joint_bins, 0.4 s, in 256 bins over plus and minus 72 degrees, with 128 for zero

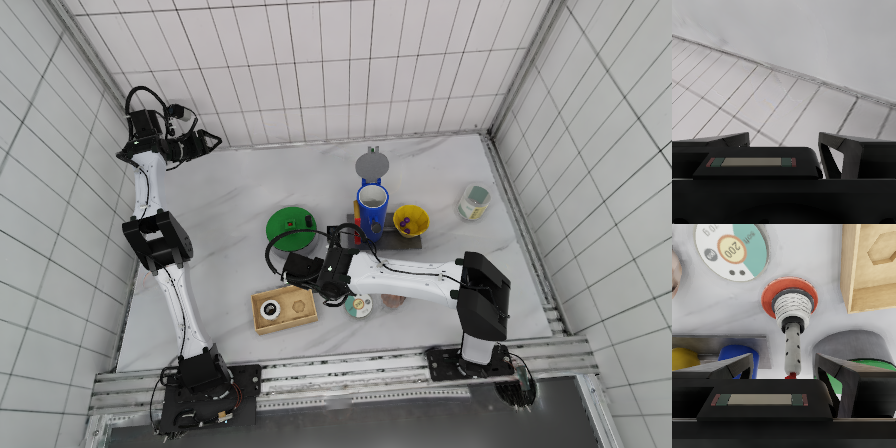R joints 68 104 83 -60 30 69, 215 5 122, 50 -6 -86, 6 100 -3, 59. L joints 14 150 150 -50 46 0, 629 340 161, 61 -58 -53, 27 79 -55, 66. Camera -121 13 933, 50 -2 -86, -7 -100 -2

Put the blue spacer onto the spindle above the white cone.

120 118 147 96 124 148 198 128 128 128 128 128 128 176
